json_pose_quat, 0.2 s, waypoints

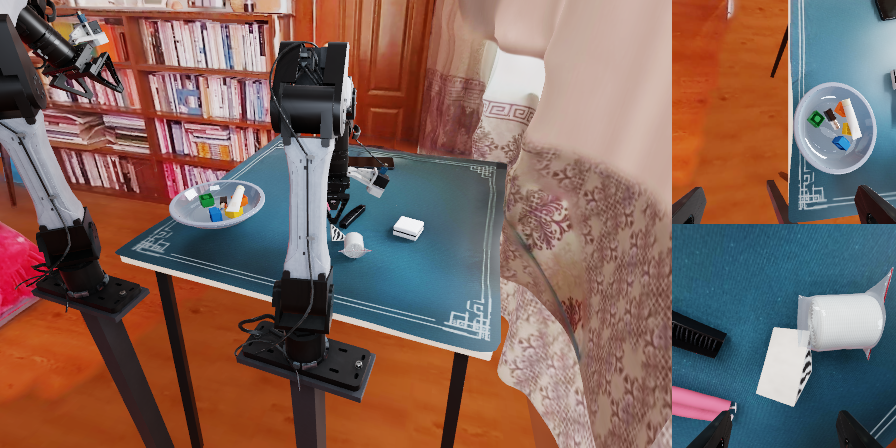R 317 -160 76, -8 -1 -100, -94 -33 8, 68. L 272 359 303, 55 -18 -82, 0 -98 21, 95. Camera -377 -416 515, 79 29 -54, 34 -94 0
{"right": {"position": [0.317, -0.160, 0.076], "rotation": [0.029, 0.813, -0.580, -0.031], "gripper": 0.068}, "left": {"position": [0.272, 0.359, 0.303], "rotation": [0.102, 0.953, 0.033, 0.283], "gripper": 0.095}}

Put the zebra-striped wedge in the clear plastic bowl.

{"right": {"position": [0.317, -0.162, 0.076], "rotation": [0.030, 0.813, -0.581, -0.028], "gripper": 0.069}}
